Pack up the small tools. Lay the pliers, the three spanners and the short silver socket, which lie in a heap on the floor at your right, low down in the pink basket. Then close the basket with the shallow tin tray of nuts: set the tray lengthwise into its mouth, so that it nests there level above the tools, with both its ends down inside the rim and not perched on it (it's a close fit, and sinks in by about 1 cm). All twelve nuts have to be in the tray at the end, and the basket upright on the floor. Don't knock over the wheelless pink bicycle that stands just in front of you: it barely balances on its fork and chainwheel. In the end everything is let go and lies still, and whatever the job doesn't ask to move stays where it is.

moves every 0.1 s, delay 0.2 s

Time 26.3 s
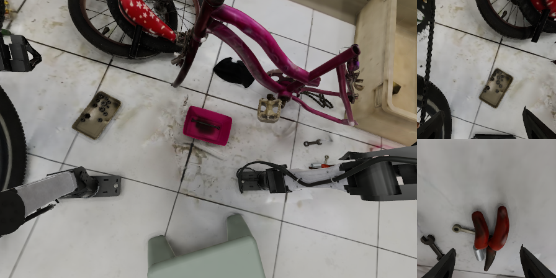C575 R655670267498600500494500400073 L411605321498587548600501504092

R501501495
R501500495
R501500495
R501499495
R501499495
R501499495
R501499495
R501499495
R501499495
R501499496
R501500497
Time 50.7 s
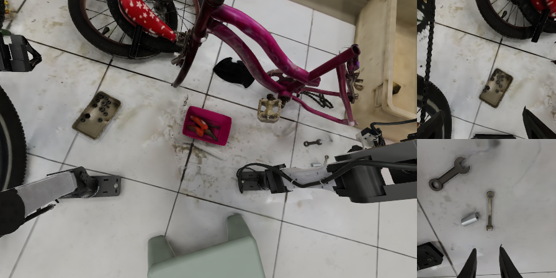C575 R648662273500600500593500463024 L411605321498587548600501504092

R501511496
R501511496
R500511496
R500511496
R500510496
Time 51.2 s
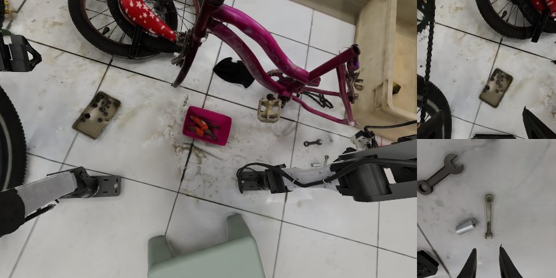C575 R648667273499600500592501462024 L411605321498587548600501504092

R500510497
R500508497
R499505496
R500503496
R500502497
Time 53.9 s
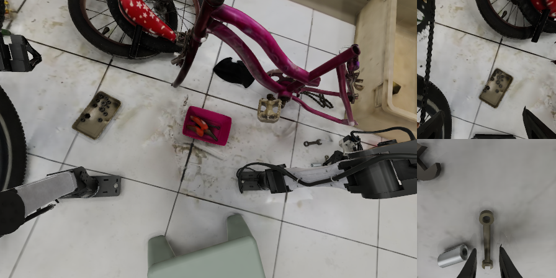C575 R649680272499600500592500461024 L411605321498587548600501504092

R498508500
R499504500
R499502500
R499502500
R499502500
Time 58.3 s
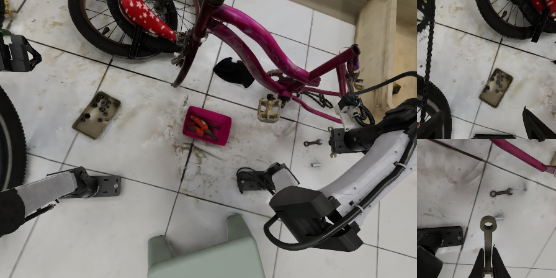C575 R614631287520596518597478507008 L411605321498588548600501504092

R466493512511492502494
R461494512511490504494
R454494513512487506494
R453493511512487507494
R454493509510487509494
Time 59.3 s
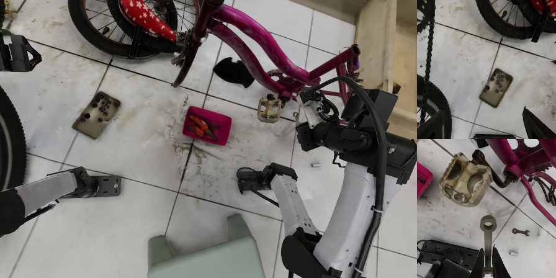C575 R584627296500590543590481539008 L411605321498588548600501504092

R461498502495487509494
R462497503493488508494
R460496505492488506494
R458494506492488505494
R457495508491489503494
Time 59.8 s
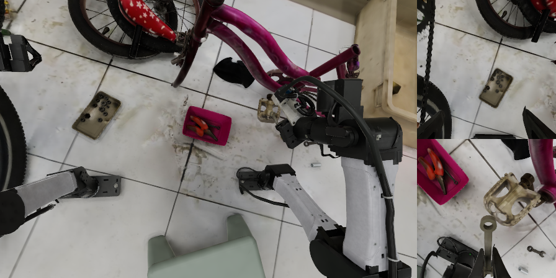C575 R569629297485594532580493559008 L411605321498588548600501504092

R457497510490490501494
R469495507494494501494
R471497509495494500494
R467497512495491499494
R473496510496493499494
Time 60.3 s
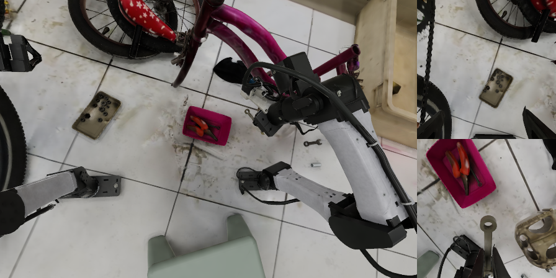C575 R554633300484598512571503571008 L411605321498588548600501504092

R472501512496492498494
R469501515496490498494
R475499512498492499494
R475506511497491498494
R471508512498489499494
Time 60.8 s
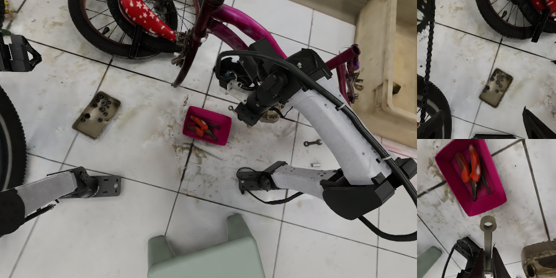C575 R544638305491600498563508578008 L411605321498588548600501504092

R470510513498488499494
R473517510499488500494
R474519509502487502493
R474524507502486502494
R484519500500489501494
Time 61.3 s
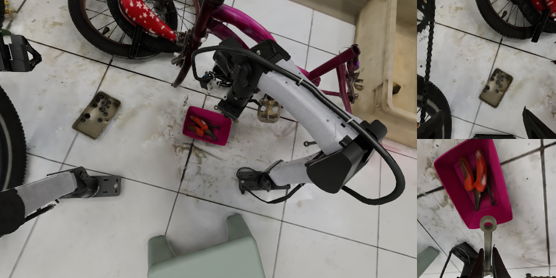C575 R534646310493600494554509584008 L411605321498588548600501504092

R492521497498491500494
R495520499499493501493
R495522499499494501494
R496519498499494500494
R496512497499495501494
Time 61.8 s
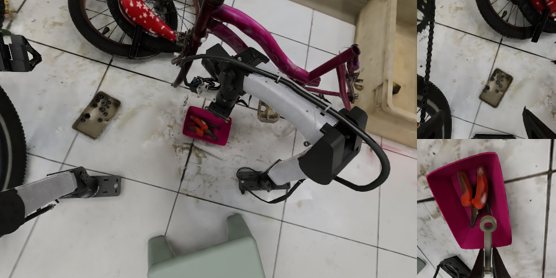C575 R530657312494600493546509588008 L411605321498588548600501504092

R497509498499496501494
R498508498
R499508498499498501494
R499508498
R498508498
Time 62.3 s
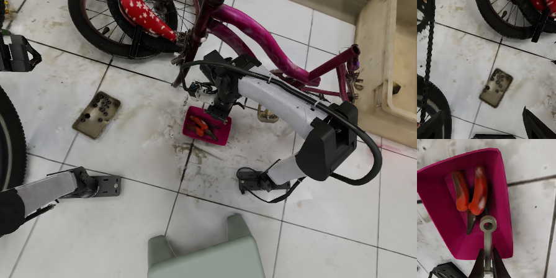C575 R530662312494600492544509589008 L411605321498588548600501504092

R499508499500499501494
R499506499
R499503499
hold
hold
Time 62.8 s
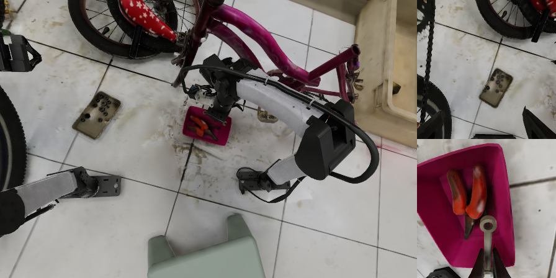C575 R530665312494600493544509589008 L411605321498588548600501504092

hold
R499510500
R499517500
R500518498
R501516498
R500513499
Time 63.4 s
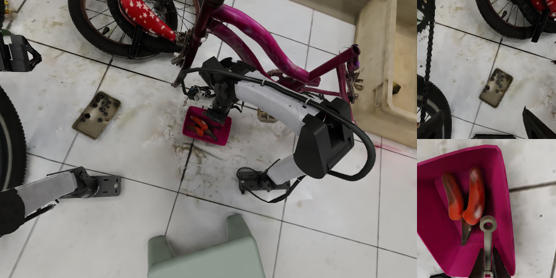C575 R530669313494600493543509590008 L411605321498588548600501504092

R500512499
R500510499
R500506499
R500505499
R500506499
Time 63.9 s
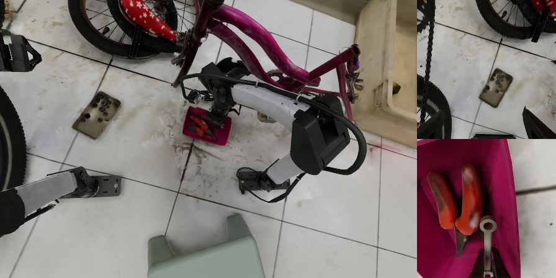C575 R530674312494600493543509590008 L411605321498588548600501504092

R500508499
R500508499
R500504499499499500514
R499501499499499500510
R499500500499499501506
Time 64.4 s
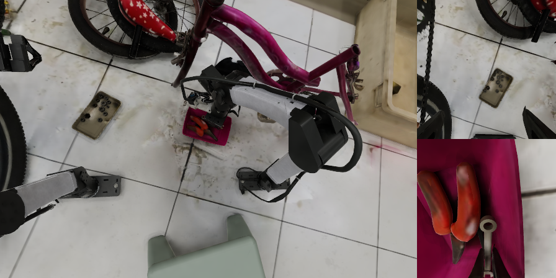C575 R530677312494600493543509590014 L411605321498588548600501504092

hold
hold
R498499499
R498499499
R498499499
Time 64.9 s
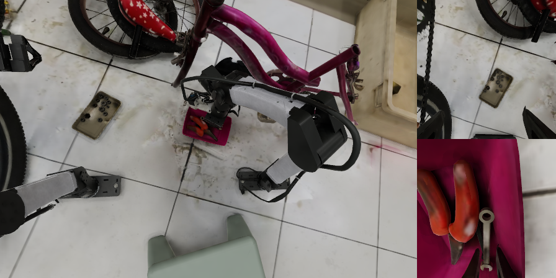C575 R531677312494600492543510590017 L411605321498588548600501504092

R498499499
R498499499
hold
hold
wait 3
R494477509505500503500
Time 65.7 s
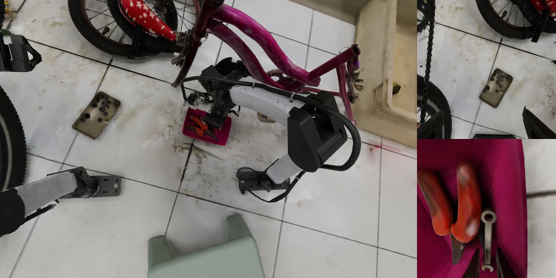C575 R530677312493599492543510590017 L411605321498588548600501504092

R488454517509500506500
R487438517510503507500
R490430514510506507500
R498433505507514505500
R502437502506521504500
R509438496505526504500
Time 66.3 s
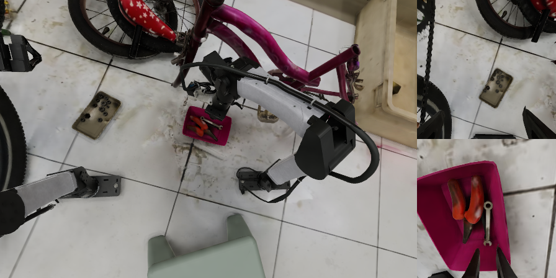C575 R529659314490599496545508589017 L411605321498588548600501504092

R514439493505529503500
R524443488506530504516
R531448485507531504516
R535459484508530505508
R534468486509529506500
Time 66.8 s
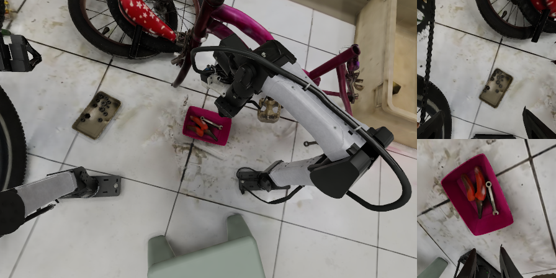C575 R536638308488599499570509570032 L411605321498588548600501504092

R535480487509528505500
R538489484506527504500
R540494486507526504500
R541495488508526504500
R542496490508525503500
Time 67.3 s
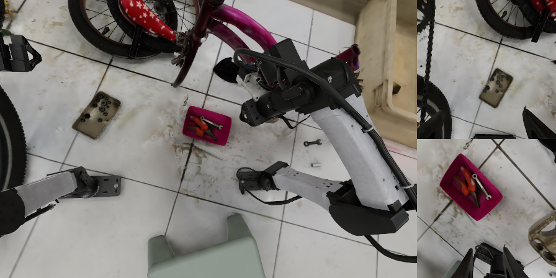C575 R550628302480597515589511544032 L411605321498588548600501504092

R542497492508525502500
R541500493507525501500
R539502493506524500500
R538502494505524499500
R537502494504524498500
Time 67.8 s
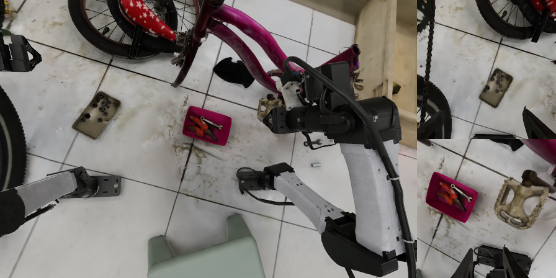C575 R567626299484593533598513512032 L411605321498588548600501504092

R537502494503525498500
R537503494501525497500
R538503494500525497500
R538504493498525497500
R539506491496525497500
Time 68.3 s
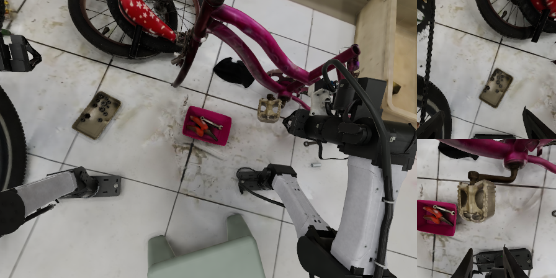C575 R582625298497591541597513478032 L411605321498588548600501504092

R539507490495524497500
R540509489493524497500
R540509488492523498500
R541511486490522499500
R541511484490522500500
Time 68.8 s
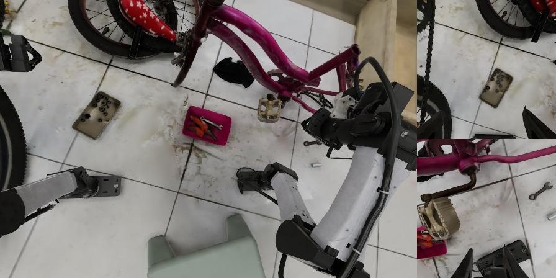C575 R598628296510594534582511445032 L411605321498588548600501504092

R540511482489521501500
R539510480489520501500
R538511478489520502500
R538511477490519503500
R537512475490519505500
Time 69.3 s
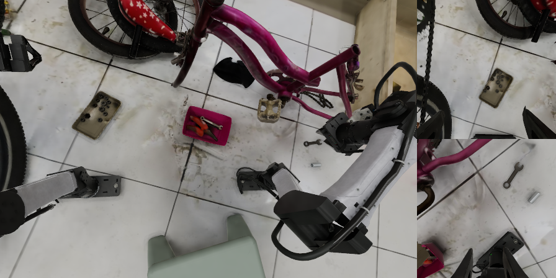C575 R613635290508599514560507420032 L411605321498588548600501504092

R536513475491518505500
R526507482493511502500
R524510483495510500500
R527514483496511498500
R529521479496514499500
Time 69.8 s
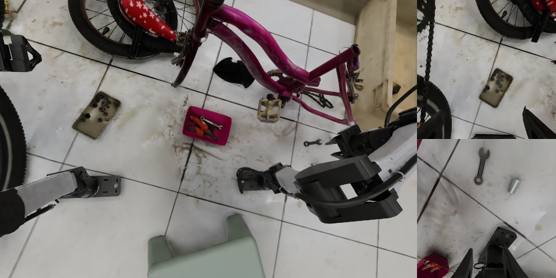C575 R624642282498600503540504408032 L411605321498588548600501504092

R523529479495515500500
R517536480495516501500
R513535482495516501500
R508533484495515501500
R504529487496513500500
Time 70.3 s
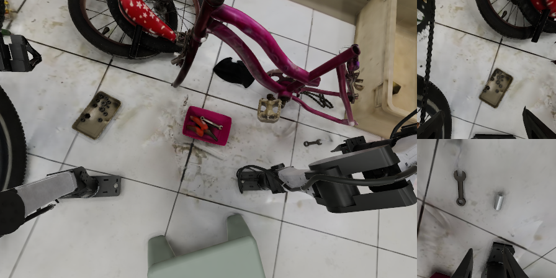C575 R635654276498600503521503402032 L411605321498588548600501504092

R502526490496511500500
R501522491496510500500
R500516492496508500500
R499513492496506500500
R500512492496504499500
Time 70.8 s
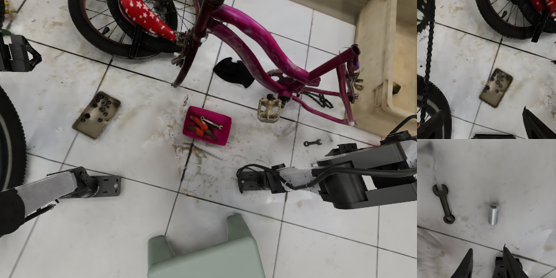C575 R636664275498600502510502400032 L411605321498588548600501504092

R499512492496503499500
R499511493496503500500
R499511493496503500500
R500512493496503499500
R499510493496503499500
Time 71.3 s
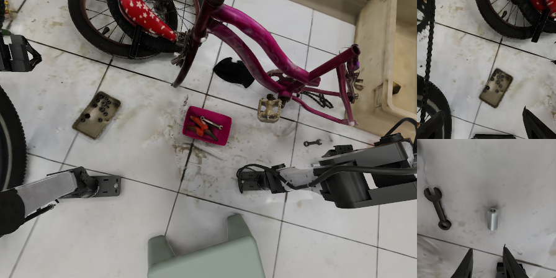C575 R636668275498600502508502400032 L411605321498588548600501504092

R499507493496502500500
R499504493496502500500
R500503493496502499500
R500502493496502499500
R500502493496502499500
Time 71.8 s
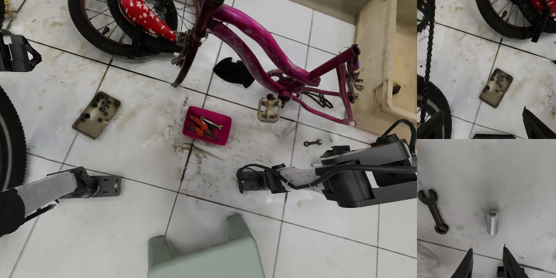C575 R636670274497600502508502400032 L411605321498588548600501504092

R500502493496502499500
R500502493496502499500
R500502493496502499500
R500502495497502499500
R500501496
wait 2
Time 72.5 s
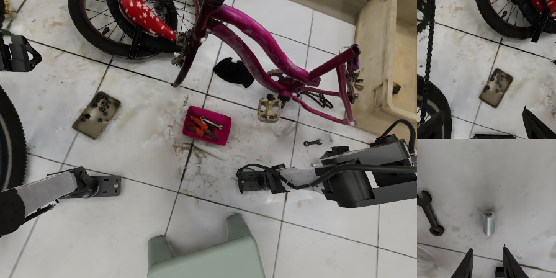C575 R636670273498600499507499400032 L411605321498588548600501504092

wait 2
R503508500
R505515501
R502517500
R499517499
R500515499500499501500
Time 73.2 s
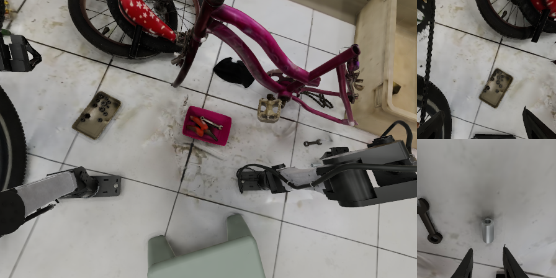C575 R638674273500600499506499400032 L411605321498588548600501504092

R500513500
R498512500
R498508500
R498508500
R499509500
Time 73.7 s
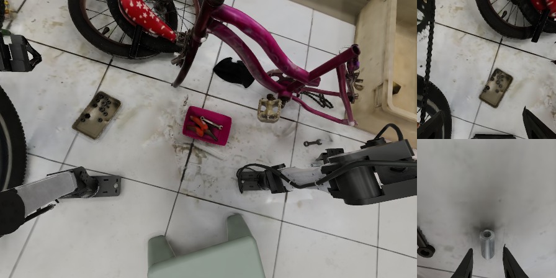C575 R638679273500600499506499400032 L411605321498588548600501504092

R498510500
R498508500
R498505500
R499503500
R499502500
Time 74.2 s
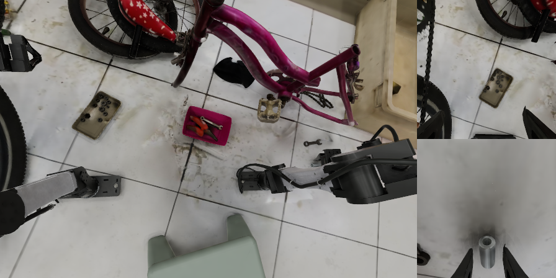C575 R638681273500600499506499400032 L411605321498588548600501504092

R499502500
R499502500
R499502500
R499502500
R499502500
R499502500
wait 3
